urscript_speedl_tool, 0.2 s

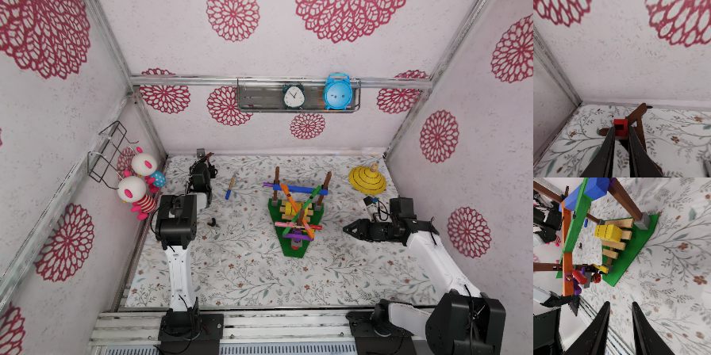R 302 765 367, -65 68 35, 76 63 18, 29. L -276 797 712, -23 19 95, 97 14 21, 19. Camera 909, 1 79 62, 100 -2 0

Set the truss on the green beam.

speedl(in_tool([-0.009, 0.024, 0.003, 0.05, 0.00, 0.13]), a=5) # right
rq_move(172) # right
speedl(in_tool([0.209, 0.144, -0.068, -0.63, 0.45, 0.39]), a=5) # left
rq_move(255) # left
